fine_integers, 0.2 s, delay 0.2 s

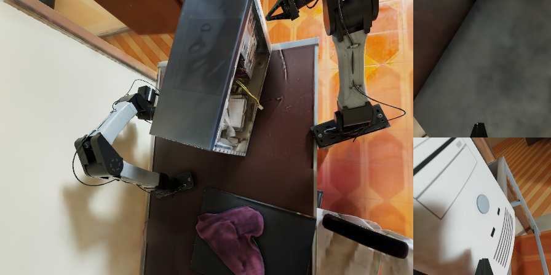R 439 -255 119, 9 97 -21, 84 -19 -52, 0. L 222 152 107, -34 -77 -53, 29 -63 72, 0. Camera -75 -175 842, 24 34 -91, -28 -87 -40
43910,-25477,11949,-16570,-8215,-7913,0,22235,15228,10704,21825,1366,-5560,0

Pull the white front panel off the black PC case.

44338,-25054,12490,-16190,-8150,-8214,0,22129,14703,10845,21430,1294,-5647,0
